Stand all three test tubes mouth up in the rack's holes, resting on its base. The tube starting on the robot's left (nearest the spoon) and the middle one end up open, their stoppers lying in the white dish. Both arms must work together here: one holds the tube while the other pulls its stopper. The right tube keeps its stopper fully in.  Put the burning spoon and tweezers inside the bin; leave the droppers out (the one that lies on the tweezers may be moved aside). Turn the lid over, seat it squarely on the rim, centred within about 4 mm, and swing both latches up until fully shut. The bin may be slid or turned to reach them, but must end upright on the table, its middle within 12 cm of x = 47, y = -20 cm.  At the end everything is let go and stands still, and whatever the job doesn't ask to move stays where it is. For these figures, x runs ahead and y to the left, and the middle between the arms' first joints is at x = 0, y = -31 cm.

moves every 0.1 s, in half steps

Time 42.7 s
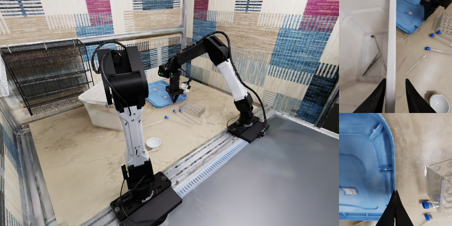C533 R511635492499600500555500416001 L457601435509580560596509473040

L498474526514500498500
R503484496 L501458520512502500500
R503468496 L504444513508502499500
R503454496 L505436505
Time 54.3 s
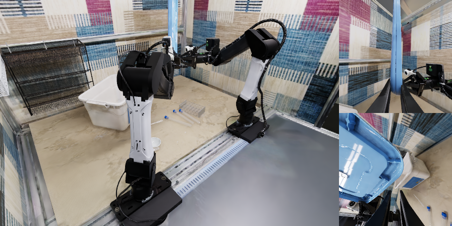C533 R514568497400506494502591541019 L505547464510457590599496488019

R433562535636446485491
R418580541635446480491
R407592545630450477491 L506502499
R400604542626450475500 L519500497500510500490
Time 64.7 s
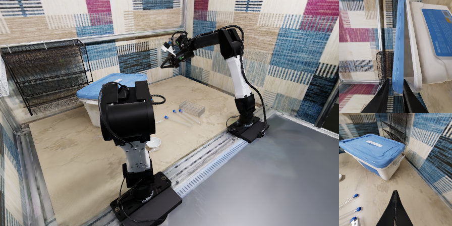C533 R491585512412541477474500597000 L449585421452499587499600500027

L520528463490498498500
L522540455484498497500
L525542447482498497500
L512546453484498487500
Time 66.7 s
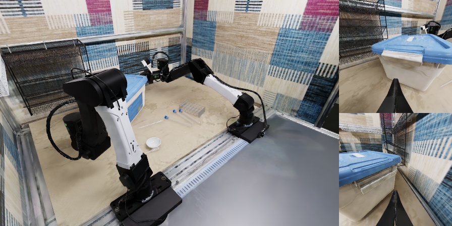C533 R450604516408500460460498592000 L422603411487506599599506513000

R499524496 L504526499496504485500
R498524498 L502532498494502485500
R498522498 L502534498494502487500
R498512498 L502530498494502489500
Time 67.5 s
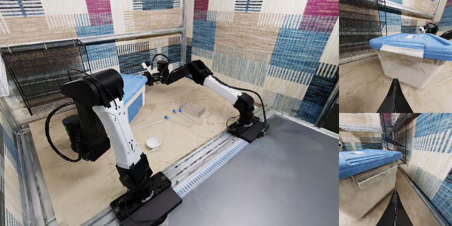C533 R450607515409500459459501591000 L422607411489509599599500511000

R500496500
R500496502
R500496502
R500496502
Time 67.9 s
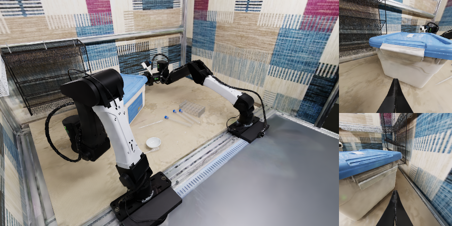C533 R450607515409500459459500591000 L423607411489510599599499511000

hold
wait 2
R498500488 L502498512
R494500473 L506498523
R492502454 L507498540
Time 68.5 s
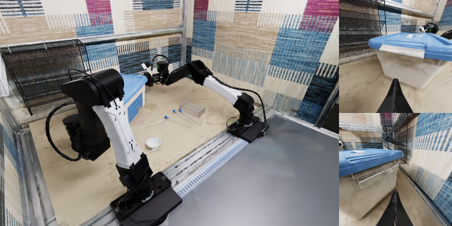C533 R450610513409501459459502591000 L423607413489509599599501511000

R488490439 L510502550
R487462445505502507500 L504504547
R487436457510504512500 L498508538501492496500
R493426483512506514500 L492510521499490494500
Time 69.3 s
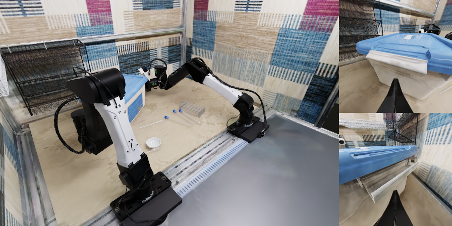C533 R448612503410501457457503590000 L425607420489509599599501511000

R505440509505506505500 L496480499
R504428511505504505500 L496468497
R504428511503504505500 L497456495
R505434509 L497452495
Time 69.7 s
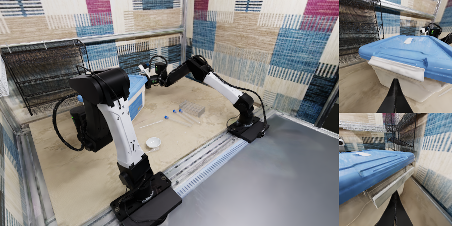C533 R448607504409501459459501591000 L425602420489508599599501511000

R505432507 L499458496
R504434503 L498466498
R502436498 L497466504
R499446494 L499474508
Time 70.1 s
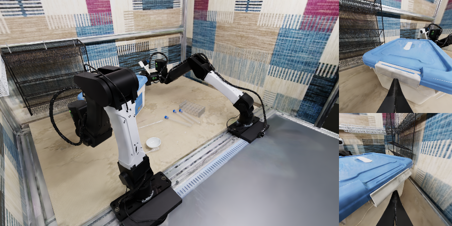C533 R448602504409500459459501591000 L424597420488509599599501512000

R498454489 L502482512
R498462486 L504490513
R497466483 L506490515
R497470481 L506490513
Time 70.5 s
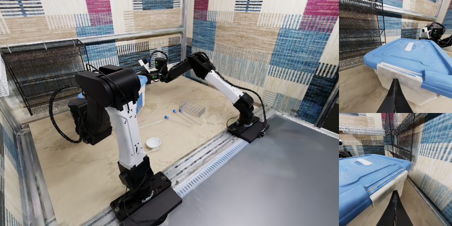C533 R448600505408500461461501592000 L424597421487510599599500513000

R497472481 L506488511
R497474481 L507488507
R497476481 L507488507
R497476481 L507488507
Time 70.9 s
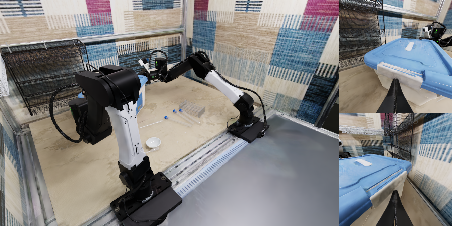C533 R448599505408500462462501592000 L424597421486510599599500514000

R497476481 L507488507
R499478484 L507488507
R499480484 L507488505
R501486494502494500500 L503488492504504503500
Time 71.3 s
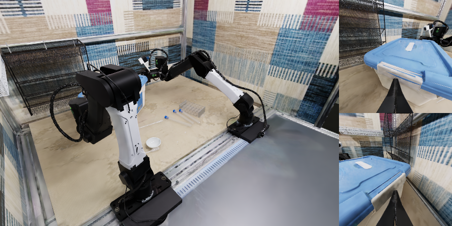C533 R448597505407500463463501593000 L424597422486511598599499514000

R505492505500494500500 L499488482503504505500
R510494522500492500500 L494488464503504505500
R516494539502492500500 L488490449
R518498550 L485500445
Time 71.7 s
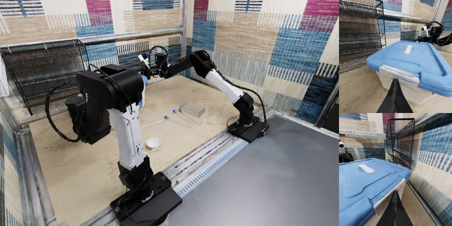C533 R448590504409499459459497591000 L423593418488507599599501512000

R519522558 L490510450
R515552553493504491500 L500520465494502497500
R512572551490506488500 L504524476494502497500
R509580544490508488500 L503526482494500497500
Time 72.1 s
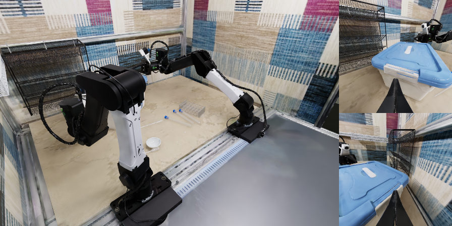C533 R449585506410497456457494590000 L422592415490506599599502510000

R505578539490508488500 L499526484495498495500
R505574539491508490500 L497526483495496495500
R505574539491508490500 L497526483495496495500
R504570535491506490500 L496524485495496495500
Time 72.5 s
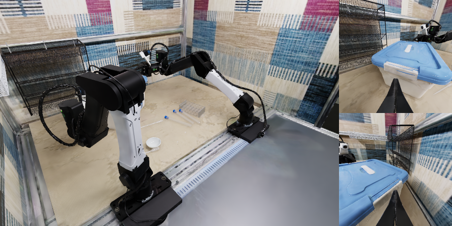C533 R449591508409499457458497590000 L422593414489508599599501511000

R504550527493506493500 L499516492
R502520514 L498510498
R498490502 L500504500
R496482497
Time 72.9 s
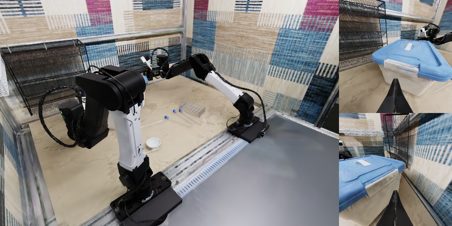C533 R451597511409501459459502591000 L422594413489509599599500511000

R496482497
R498484500
R500488500
R500490500
R500490500
R500490500
R500490498
R500490498
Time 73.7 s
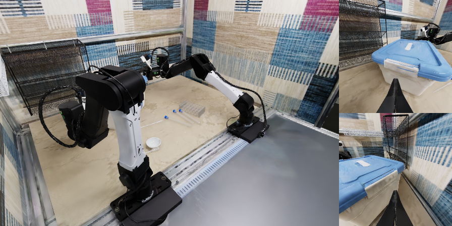C533 R450596512408501460460501592000 L422595413489509599599500511000

R516492501501500496514 L516500491498502502500
R532494501500502490506 L534498481494504501500
R575498502498504473509 L576492460486508502500
R612498507496506461500 L609482445479514505500
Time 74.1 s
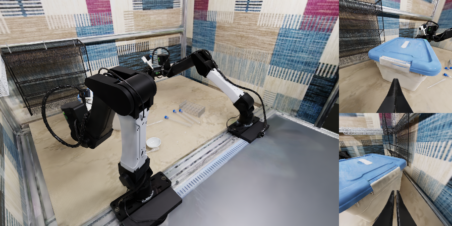C533 R455597511408507461461506592008 L429593409490512599599502510000

R643500508497510449515 L639484448469522505500
R658510502496512440510 L655502459460526497500
R646536466491514432511 L668528488447528487500
R631564431486516425506 L673534511440528486500
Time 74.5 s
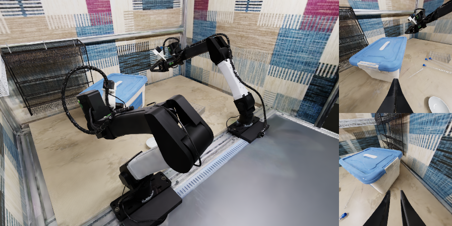C533 R477591514409530472474513596024 L455587405504524597599510493000

R604584388483522420500 L667528520437522489514
R580584361485526420500 L653522518436514495511
R561576342489530421500 L624518511443504499525
R548566338493536424500 L598508508451494502516
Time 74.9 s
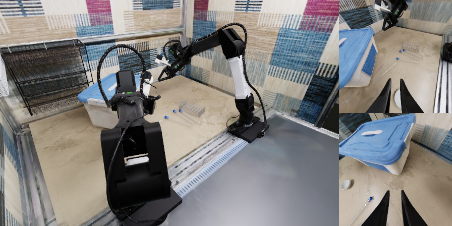C533 R488599492423560479492523597025 L486588409527549583595503468023

R552566349495542422500 L555506509465486504516
R560574360496548418500 L531498509475484504507
R578588373493552410500 L503492507488482502500
R594600378492554401500 L489482506498484502500
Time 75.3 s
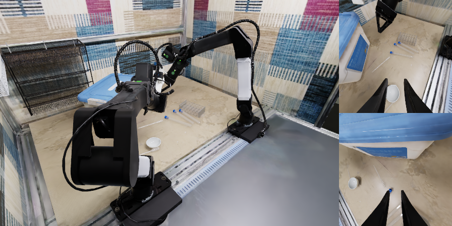C533 R492605466447584490515522596025 L493591410524563574595500470033

R614610388491552395500 L489478506504488501500
R623608397492550391500 L493478507504492499500
R615600420493544399500 L497476508506496499500
R611592434493538408500 L499474508506496499500
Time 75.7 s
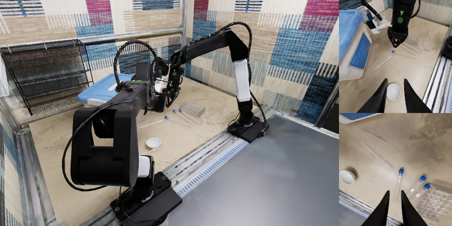C533 R503617449486599493541512591025 L492591410521563575596501473033

R597570452494528426500 L499476508506498499500
R581548463496522442500 L499482506
R559530477496514461500 L500492502
R545520487497508471500
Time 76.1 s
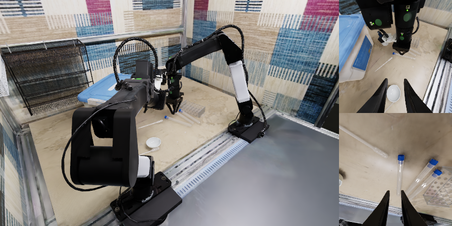C533 R510622444504600493551504586025 L492589410520562576596501474033

R538518492498504477500
R534520492497500479500
R534520492497500479500
R534520492497500479500
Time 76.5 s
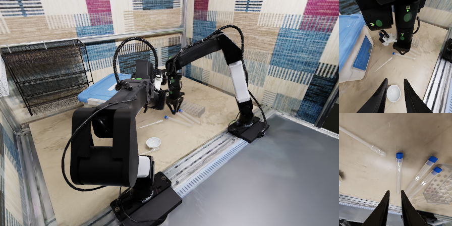C533 R511623444507599493553502585025 L492589410520562576596501474033

R530518493497498483500
R521512495498498488500
R513506496499498494500
R509504497
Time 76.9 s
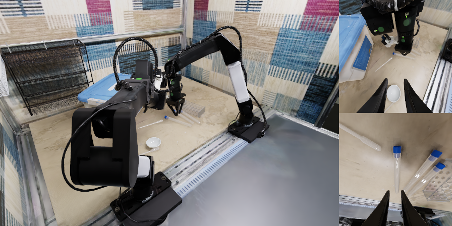C533 R514624443513599492553500585025 L492589410520561576596501474033

R504502499
R502502498
R502502500
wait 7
R501520504
R501538506
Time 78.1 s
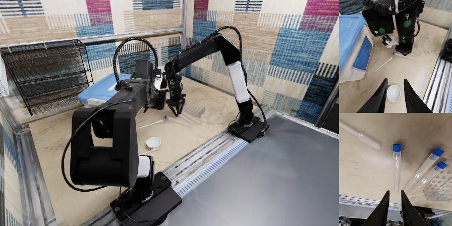C533 R515626443514599492552499585025 L492589410520561576596501474033

R499554506
R491562507
R485552508501502506500
R481542507501502508500
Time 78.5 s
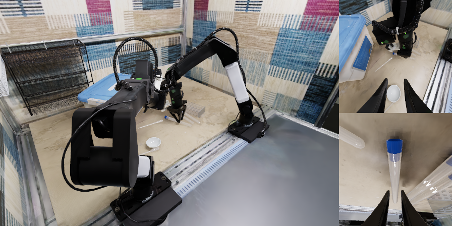C533 R517635442518598491551498586025 L492589410520561576596501474033

R481524507501502508500
R483510507501502508500
R485502508501502508500
R487502506501502506500
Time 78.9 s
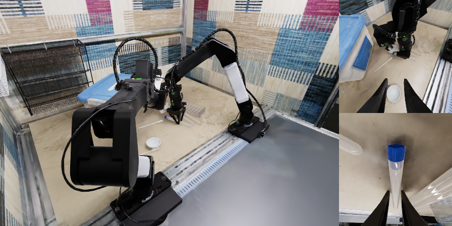C533 R516637442517598491551499586025 L492589410520561576596501474033

R487502506501502506500
R487500506501502506500
R489500506501502506500
R491500507
R491500505501500504482
R491500505501500504482
R493500503501500504490
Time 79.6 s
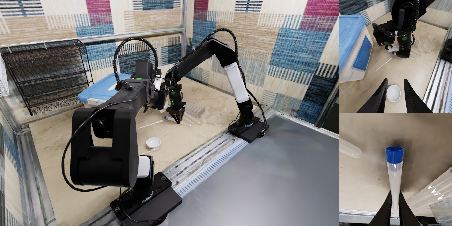C533 R516637443516598491552499585013 L492589410520561576596501473033

R494500501500500502494
R496500499500500502494
R494500499500500502494
R494500499
R496500501
R496500499
R496500499
R496500501
R496500501
R496500499
R496500499
R496500499
R496500501
R496500499
R496500499
R496500499
R496482501
R496464501
R498438502501498506490
R502414500503496509490
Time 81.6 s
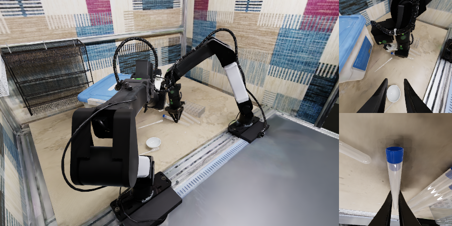C533 R513635444511599492552501585013 L492589410521561576596501473034

R516388503506488527490
R525368506509480544490
R533368512513472565490
R530380515517466578490
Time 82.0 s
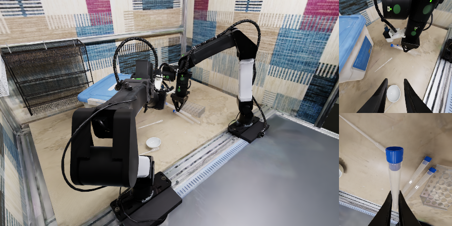C533 R516618445485599496543510590013 L492589410521561576596501473034

R516410515519462588490 L512494514504502499500
R502430512520458595490 L522488528507504497500
R489442506519454601490 L546476563515508494500
R479438505520452607490 L566464592522510492500
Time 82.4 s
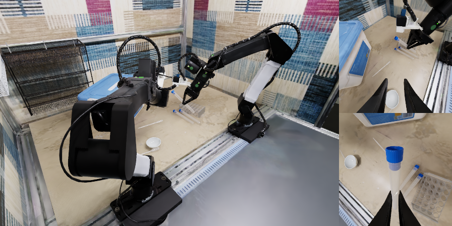C533 R522611449444583500523516596013 L497587415525558577595500469034

R474428500523448613490 L582450617530512489500
R470418497525446618490 L587438630537512486500
R471412491526448612490 L580430627541510485500
R472406485527450606490 L573428618539508484500
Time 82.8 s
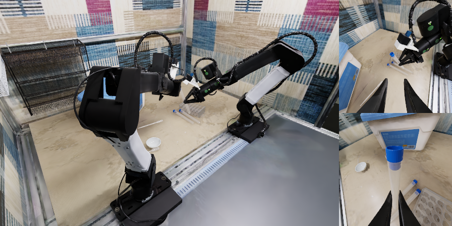C533 R522610452413549493500514599013 L511582434536547581592499460034

R475406480524456587490 L554442588533506487500
R481412479523462571490 L540452566526504490500
R485418479518472552490 L520470536517502495500
R491436480514480535490 L511484520509500495500
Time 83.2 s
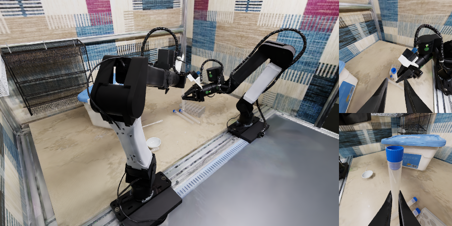C533 R519603452404523484484504599013 L517575443539535585591501458034

R497456483508486522490 L505494509
R500474486502490512490 L505500505
R502486488499494506490 L505504505
R502492490498494502490 L503506505
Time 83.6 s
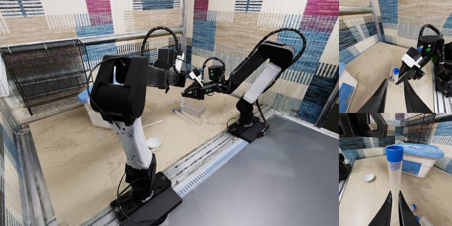C533 R519599451403516481481499598013 L517574444539534586591501458034

R501496492 L503506505
R501496494 L502504502
R501498496
hold
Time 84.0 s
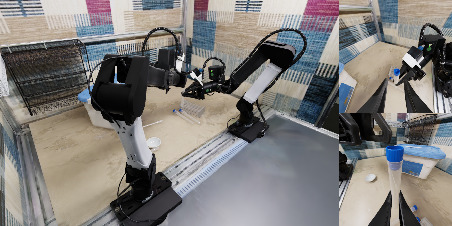C533 R519598450403515479479499598013 L518575444540534585591500458034

hold
hold
hold
hold
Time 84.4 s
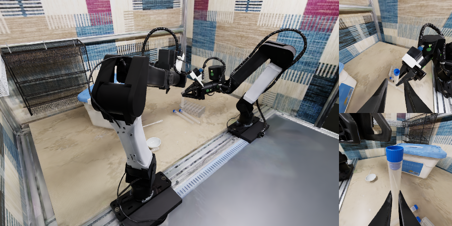C533 R519599450404516479479500598013 L518575444540534585591500458034

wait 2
R498498502
R498496502
R497496504 L506502511500500502495
R497496504 L512504522500500502495
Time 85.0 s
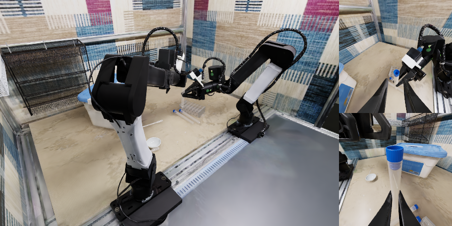C533 R519599450404516479479501598013 L518574445540534585591500458031

R497496504 L519510534500502500494
R498496502 L520516538
R497496504 L516516535
L513510531
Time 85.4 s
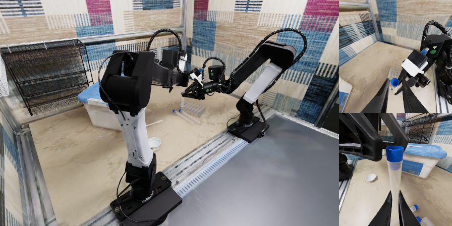C533 R519599450404516479479500598013 L522577450541535584590500457027

L507500517
L502496511
L499496504
hold
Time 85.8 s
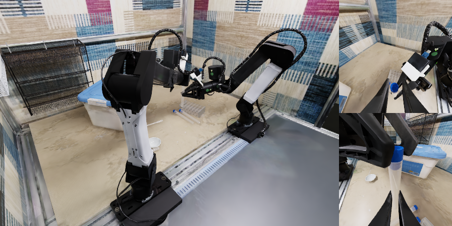C533 R519598450404516479479500598013 L522577452541534585590500456027

hold
hold
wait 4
L500502500500500502480
L500502500500500500480
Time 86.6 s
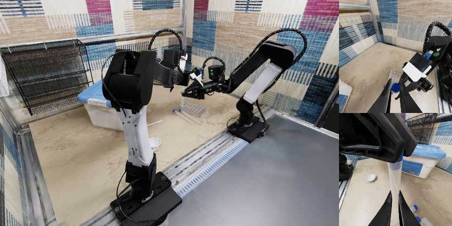C533 R519598450403516479479500598013 L522577452540534585591500458015

L500502500500500500491
L502502498500500500494
L502502498500500500494
L502502498500500500494
R500506498 L502492498
R500510500 L502482498
R500512500 L502472498
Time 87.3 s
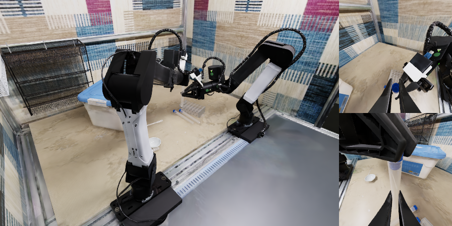C533 R518598450403516479479499598013 L522577453539534586591501459014

R502516500 L503460496
R504522499 L505452497
R505528497 L505446497
R507530495495502493490 L505450495507502497490
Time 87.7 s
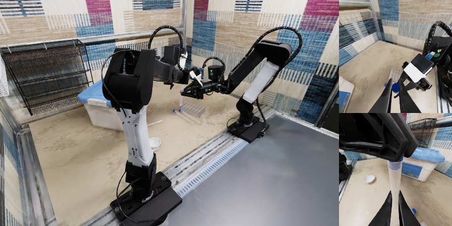C533 R517597451403512479478496597013 L521576453538538584591500459014

R509532493493502493490 L505450497509502497490
R511534496493502491490 L505452497509504495490
R511534496494502489490 L505452497511504496490
R511536496492502488490 L505454497511502496490
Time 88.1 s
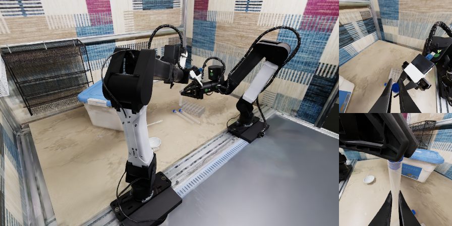C533 R517597451403511479478495597013 L521576452538539584591500459014

R511536494492502488490 L505454497511502496490
R511534494492502488490 L505454497511502496490
R509532497492502488490 L502452500513502496490
R506528499492502488490 L500448502515502494490
